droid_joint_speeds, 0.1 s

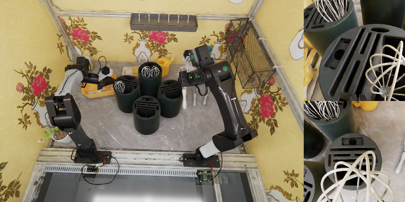R joints 26 86 119 -87 1 11, 285 -169 366, 53 24 -81, 29 -95 -9, 41. L joints 6 100 87 -62 62 88, 372 198 229, 22 -87 -45, -97 -13 -21, 2. Camera -199 -27 941, 53 1 -85, 3 -100 1

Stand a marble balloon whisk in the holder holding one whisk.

[0.20, 0.09, 0.17, 0.12, 0.03, 0.02, 1.00, 0.00, 0.00, -0.03, 0.02, 0.00, 0.00, 0.98]
